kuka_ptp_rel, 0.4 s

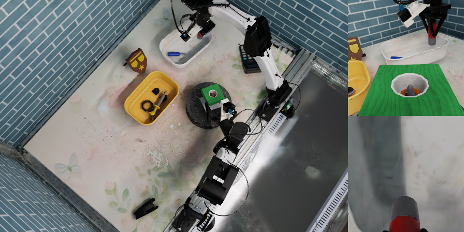R joints -3 131 124 -81 1 -83, 448 -331 104, 2 -1 -100, 98 -17 2, 26. L joints -80 103 39 54 -51 -3, 194 -88 154, 86 -49 -10, -50 -86 -9, 72. Camera 72 344 1417, 17 -21 -96, -79 -62 0

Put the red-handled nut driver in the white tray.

R: PTP_REL {A1 -0.23, A2 -0.16, A3 -4.48, A4 4.20, A5 0.00, A6 -0.24}
R: GRIP(0.0)
L: PTP_REL {A1 -0.02, A2 -2.04, A3 0.94, A4 -2.61, A5 -0.02, A6 -0.07}
L: GRIP(31.0)
